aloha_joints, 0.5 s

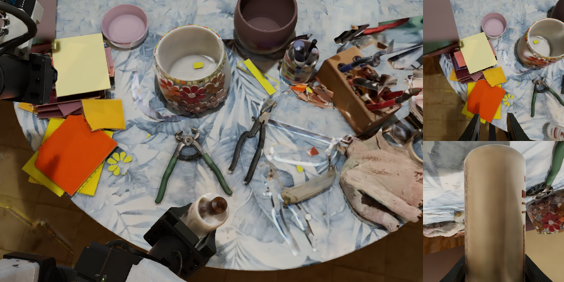R joints 81 102 69 -73 49 -54, 166 -11 122, 72 -30 -62, 51 84 19, 57. L joints 4 78 93 -74 2 1, 311 262 294, 51 -1 -86, 3 -100 3, 32. Camera 60 -55 870, 32 7 -94, 20 -98 0
[0.063, 1.369, 1.616, -1.291, 0.042, 0.014, 0.34, 1.417, 1.789, 1.204, -1.274, 0.859, -0.948, 0.62]

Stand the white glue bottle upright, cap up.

[0.092, 1.361, 1.613, -1.312, 0.069, 0.089, 0.35, 1.481, 1.819, 1.132, -1.221, 1.087, -1.172, 0.17]
